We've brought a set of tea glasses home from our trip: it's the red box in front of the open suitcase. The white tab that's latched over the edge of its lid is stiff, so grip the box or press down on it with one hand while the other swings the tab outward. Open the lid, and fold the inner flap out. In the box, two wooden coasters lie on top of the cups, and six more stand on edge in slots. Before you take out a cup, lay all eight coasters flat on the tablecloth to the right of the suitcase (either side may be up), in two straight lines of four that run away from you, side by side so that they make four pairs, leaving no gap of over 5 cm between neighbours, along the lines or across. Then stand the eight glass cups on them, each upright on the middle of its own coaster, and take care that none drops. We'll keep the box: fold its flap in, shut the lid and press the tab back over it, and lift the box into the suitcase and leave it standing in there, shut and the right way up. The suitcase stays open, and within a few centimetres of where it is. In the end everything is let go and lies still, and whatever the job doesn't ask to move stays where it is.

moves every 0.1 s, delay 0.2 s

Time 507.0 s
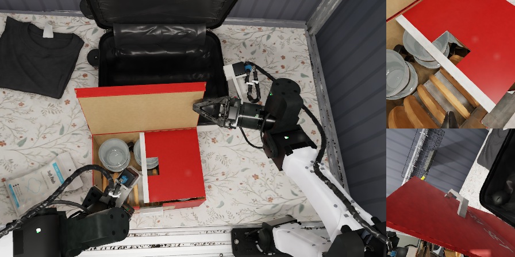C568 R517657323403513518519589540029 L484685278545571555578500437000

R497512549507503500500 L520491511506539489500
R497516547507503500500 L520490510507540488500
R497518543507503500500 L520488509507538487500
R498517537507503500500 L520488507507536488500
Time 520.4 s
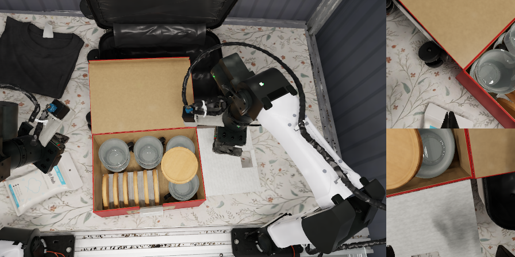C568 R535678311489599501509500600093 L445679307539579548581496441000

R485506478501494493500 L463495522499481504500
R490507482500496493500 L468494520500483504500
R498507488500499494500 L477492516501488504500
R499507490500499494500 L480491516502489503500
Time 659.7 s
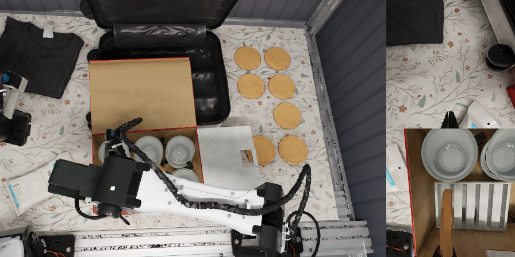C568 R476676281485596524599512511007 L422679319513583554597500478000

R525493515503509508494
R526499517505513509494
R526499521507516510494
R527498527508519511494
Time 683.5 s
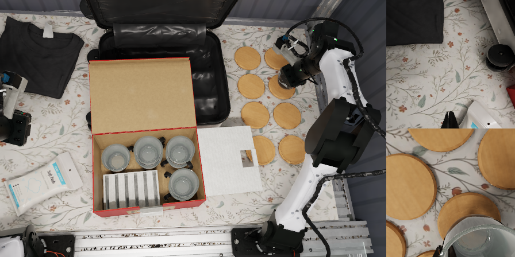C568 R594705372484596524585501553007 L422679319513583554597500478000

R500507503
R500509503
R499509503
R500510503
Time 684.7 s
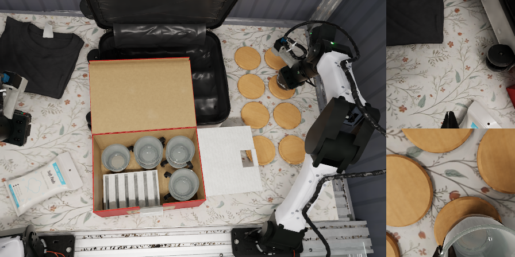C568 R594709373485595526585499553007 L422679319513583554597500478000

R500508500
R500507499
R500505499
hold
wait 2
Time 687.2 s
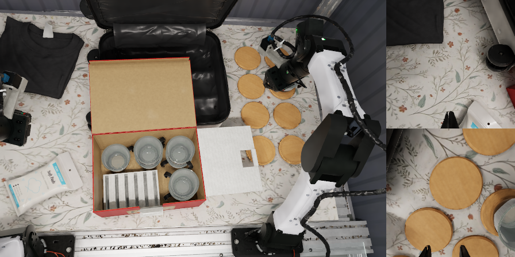C568 R577695361483596520584504554027 L422679319513583554597500478000

R468476478503502497500
R468478476502503497500
R468479474502503498500
R467480475502503498500
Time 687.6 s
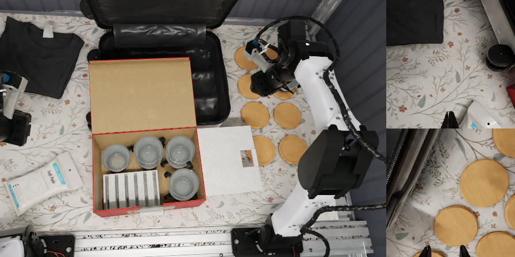C568 R566691354484597520584502555027 L422679319513583554597500478000

R468481474501503498500
R468482474501503498500
R468483473501503497500
R469485472501503497500
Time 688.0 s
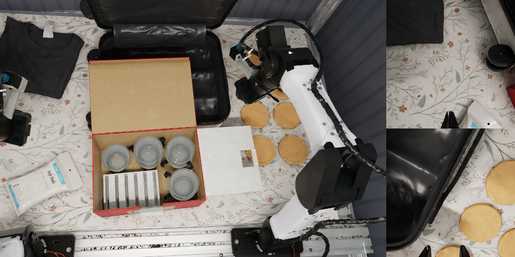C568 R554687346484597520583502555027 L422679319513583554597500478000

R469486472501504497500
R470487473501504498500
R471488473501504498500
R471489473501504498500
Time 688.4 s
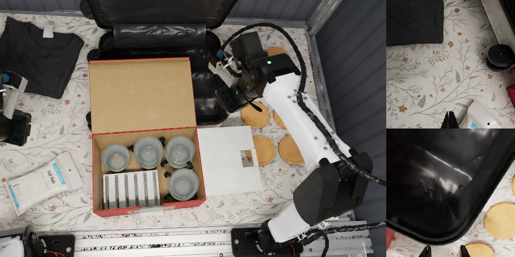C568 R541685338485597519583502556027 L422679319513583554597500478000

R471489473501504498500
R470490474502504498500
R470491474502504498500
R471492475502504498500
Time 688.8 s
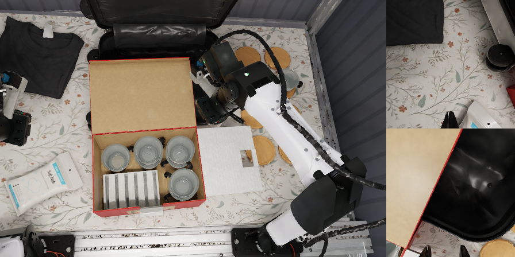C568 R529684329486598517583502556027 L422679319513583554597500478000

R471492475502505498500
R471493477503505498500
R470494478503505498500
R468495480503504499500
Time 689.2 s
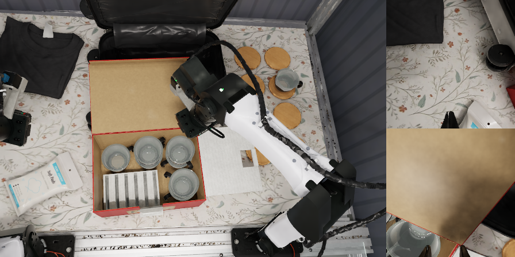C568 R518684320487598516583502556027 L422679319513583554597500478000

R467496482503504499500
R467498482502504498500
R466498482502504498500
R469497483503504498500
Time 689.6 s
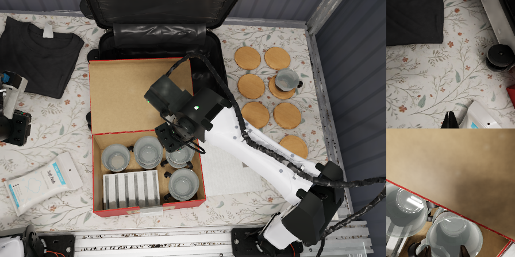C568 R507684311488598515583502556027 L422679319513583554597500478000

R474497486503504499500
R480496489503504499500
R488495496503504499500
R490495497504503499500
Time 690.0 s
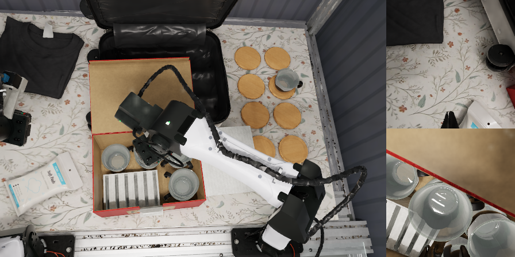C568 R496686304488598514583502555027 L422679319513583554597500478000

R491495497504502498500
R490495497504502498500
R490495497504501499500
R492495498503501499500
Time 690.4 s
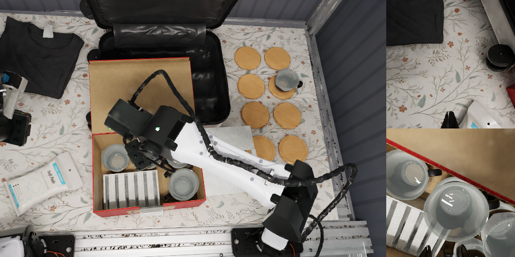C568 R492686301489598514584502554027 L422679319513583554597500478000

R493495499503501499500
R492495499504501499500
R492495498504501499500
R495495499504500499500
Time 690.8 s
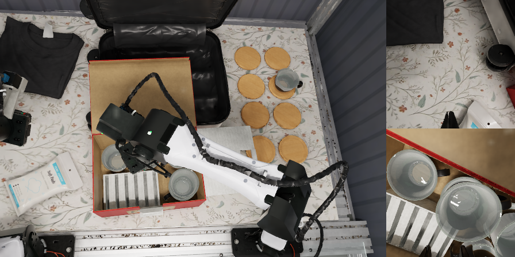C568 R490686299489598514585502553027 L422679319513583554597500478000

R497494502504501499500
R499494504504501499500
R499494504504501499500
R500494504504500499500
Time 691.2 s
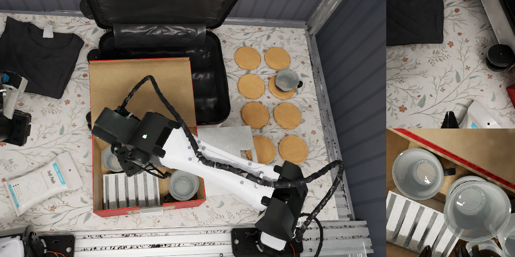C568 R488686298489598514585502553027 L422679319513583554597500478000

R500495504504500499500
R500496503503500499500
R500497501
hold
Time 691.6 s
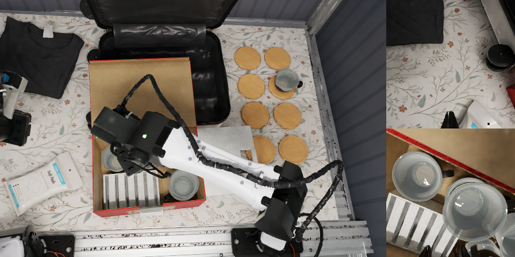C568 R488685299490598516585500553027 L422679319513583554597500478000

hold
hold
hold
hold
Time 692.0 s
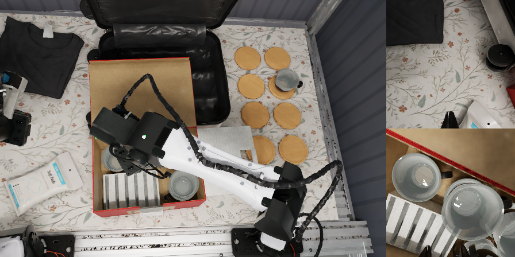C568 R488685299490598517585499553027 L422679319513583554597500478000

R497509505
R494518510
R495518510
R495520510
R497520509
R498520510
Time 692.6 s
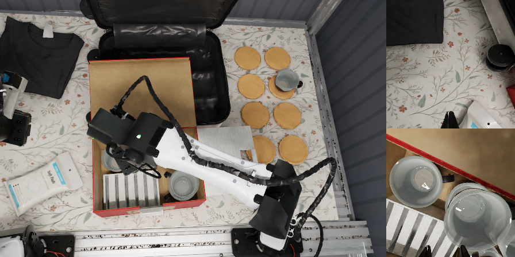C568 R486688300491598517585498553027 L422679319513583554597500478000

R500517509
R500515507
R501513504
R501514503
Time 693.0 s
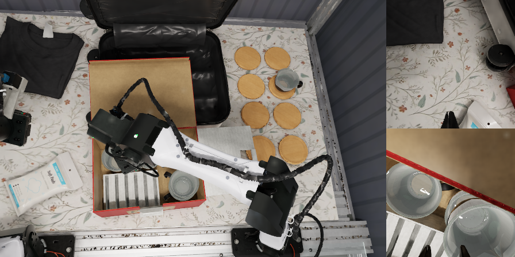C568 R486693301491598517585498552027 L422679319513583554597500478000

R502515503
R501515503
R501515503
R502512503
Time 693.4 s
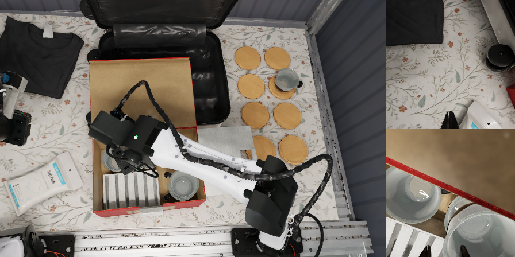C568 R485695302491598517585499552027 L422679319513583554597500478000

R502509503
R502506503
R502505503
R503506502
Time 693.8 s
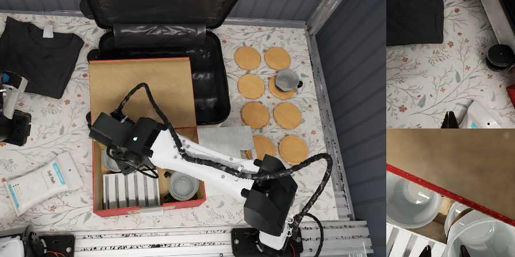C568 R485697302491598518585499552027 L422679319513583554597500478000

R503505502
R503505502
R502503501
hold
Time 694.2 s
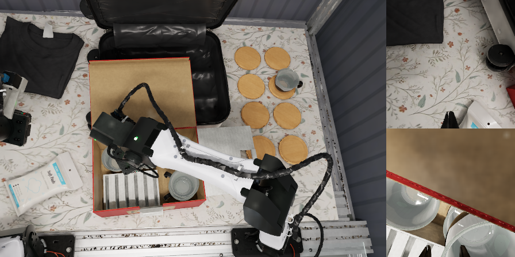C568 R486698302491598518585498553027 L422679319513583554597500478000

hold
hold
hold
hold
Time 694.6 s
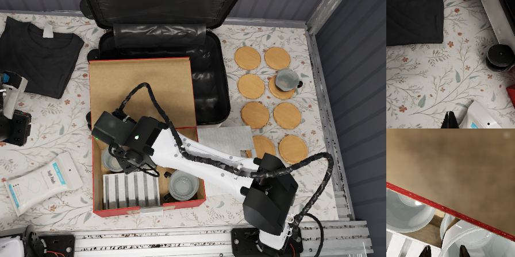C568 R486699303491598517585498553027 L422679319513583554597500478000

hold
R500499499500500500473
R500499500500500500473
R500499500500500500489
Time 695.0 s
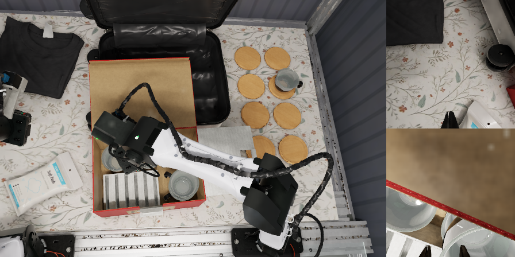C568 R486699303491598517585499553019 L422679319513583554597500478000

R500499500500500500494
R500499500500500500494
R500499500500500500494
hold
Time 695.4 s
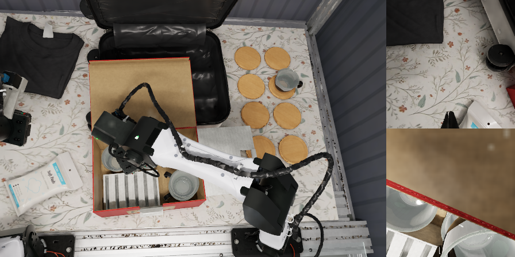C568 R486699302490598517585499553006 L422679319513583554597500478000

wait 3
R500485499
R500471497
R501458496
R502451496
R515455500
R528460503
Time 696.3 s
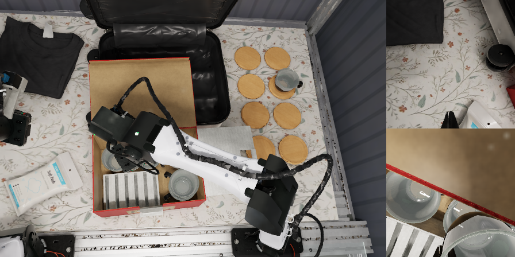C568 R485692303490598517585500553006 L422679319513583554597500478000

R536463505500501499494
R539459509
R538456510
R536457509502500502494
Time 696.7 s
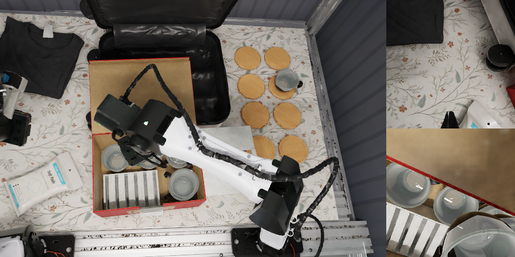C568 R491683304493598516585498552006 L422679319513583554597500478000

R535461511
R536464512
R538469513
R538472514502498502494
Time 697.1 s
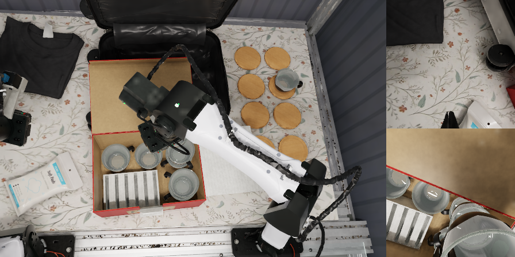C568 R502674309493598516587498550006 L422679319513583554597500478000

R538476516502497502494
R536479518502496502494
R535485521502495502494
R533489522502494503494
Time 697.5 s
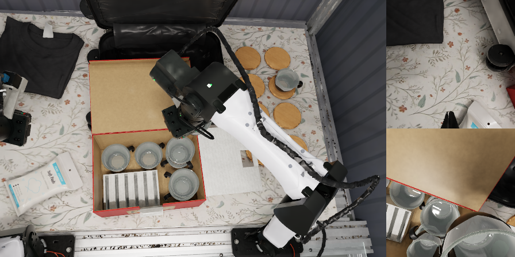C568 R515669316494599516587498549006 L422679319513583554597500478000

R531493523503494503494
R530496523503493503494
R528500523503493503494
R526503525503493503494
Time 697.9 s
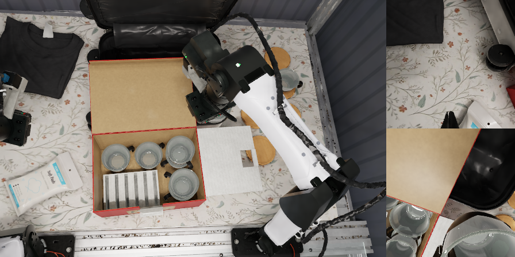C568 R527669325494599514587498549006 L422679319513583554597500478000

R524506527503494503494
R523509528503494502494
R522514530502495502494
R521518531501496501494
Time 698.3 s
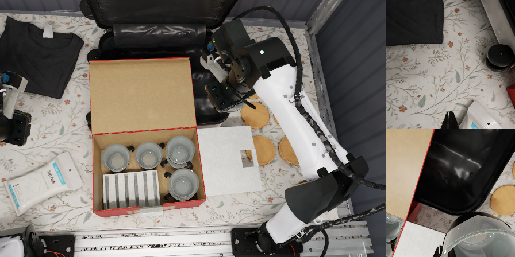C568 R537671333492599515586499551006 L422679319513583554597500478000

R521520532501497501494
R520519532502497501494
R520517532503497502494
R520516533503497502494
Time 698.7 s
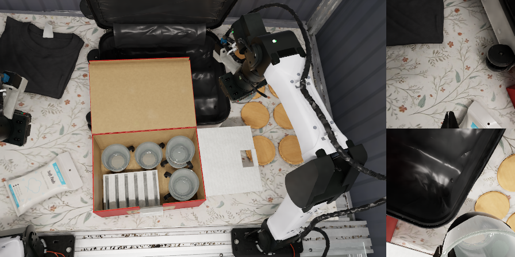C568 R546677342492599514585499552006 L422679319513583554597500478000

R519516534503497502494
R519515536504497502494
R518514537505498502494
R519513536505498502494
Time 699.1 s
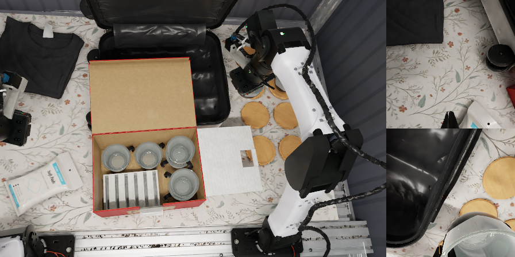C568 R554685351492599512585500552006 L422679319513583554597500478000

R519513536504498502494
R520514536504498502494
R512508526504498502494
R509509521503498502494
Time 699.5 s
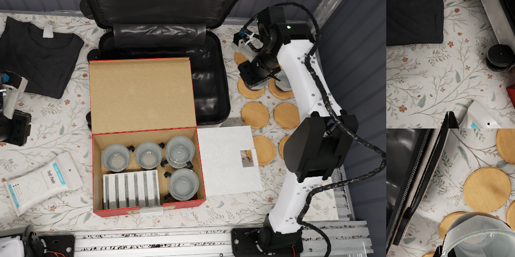C568 R562691361492599513586500552006 L422679319513583554597500478000

R507509518503498502494
R506511519503498502494
R503508515503498502494
R501507511503499501494
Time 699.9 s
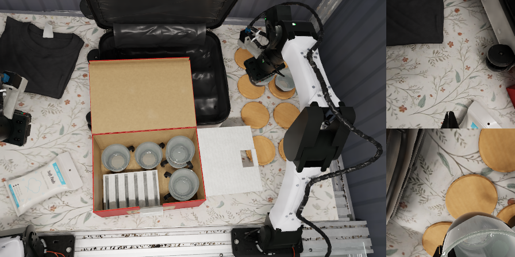C568 R567696367492599514586500552006 L422679319513583554597500478000

R500505510504499501494
R499507508504499501494
R499510505
R499510503
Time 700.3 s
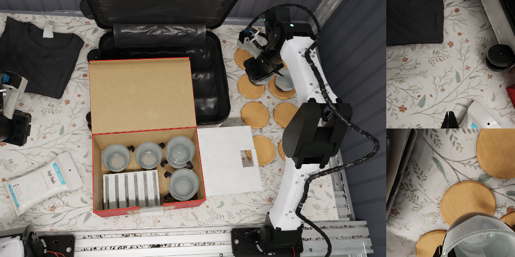C568 R567700369491599515585500553006 L422679319513583554597500478000

R499508504
R499508505
R499508504
R499505504
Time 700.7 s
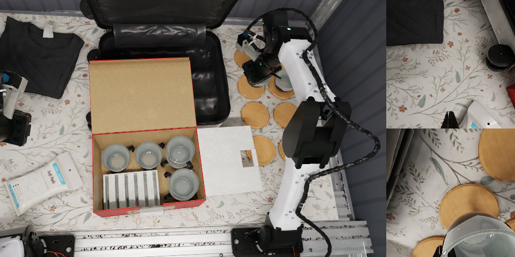C568 R567703369491598515585499553006 L422679319513583554597500478000

R499503503
R500501502
R499501502
hold
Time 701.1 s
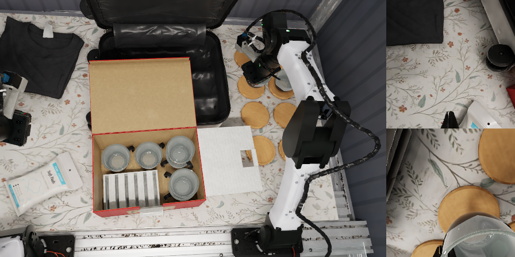C568 R567704370491598516585499553006 L422679319513583554597500478000

hold
hold
hold
hold
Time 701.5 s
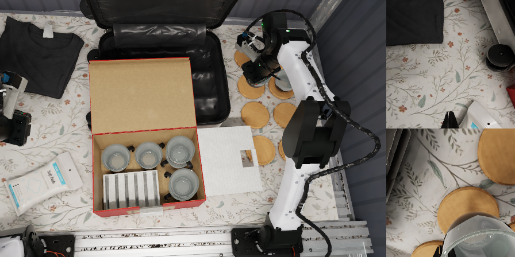C568 R567704370491598516585499553006 L422679319513583554597500478000

hold
hold
R500507500
R499512501
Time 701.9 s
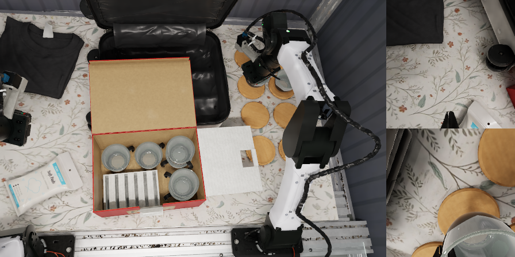C568 R567704370490598517585499553006 L422679319513583554597500478000

R499514501
R499513503
R499510503
R499509503
